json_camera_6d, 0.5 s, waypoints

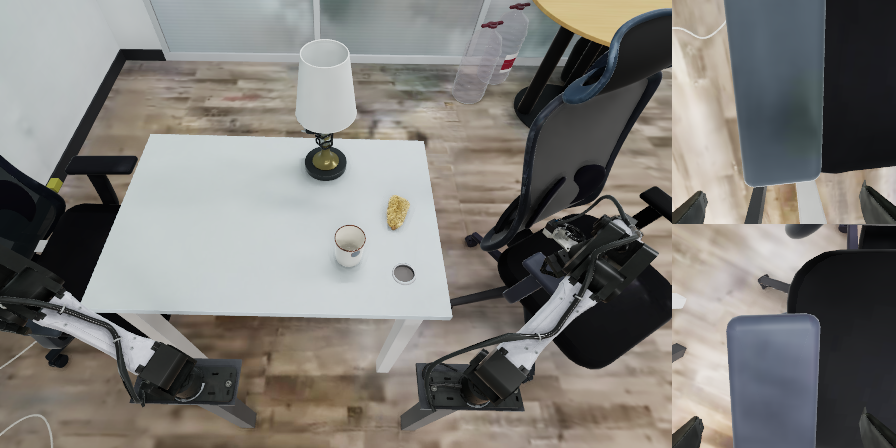R 647 115 1099, -12 33 94, 89 -39 25, 92. L -784 235 983, -23 52 83, 14 -82 55, 91. Camera 883, 2 -55 -83
{"right": {"position": [0.647, 0.115, 1.099], "rotation": [-0.449, -0.859, 0.248, 0.886, -0.390, 0.252], "gripper": 0.092}, "left": {"position": [-0.784, 0.235, 0.983], "rotation": [-0.964, -0.239, -0.115, 0.138, -0.822, 0.553], "gripper": 0.091}}

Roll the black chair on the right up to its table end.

{"right": {"position": [0.631, 0.143, 1.166], "rotation": [-0.432, -0.863, 0.261, 0.891, -0.362, 0.276], "gripper": 0.091}, "left": {"position": [-0.784, 0.235, 0.983], "rotation": [-0.964, -0.240, -0.115, 0.139, -0.821, 0.553], "gripper": 0.092}}
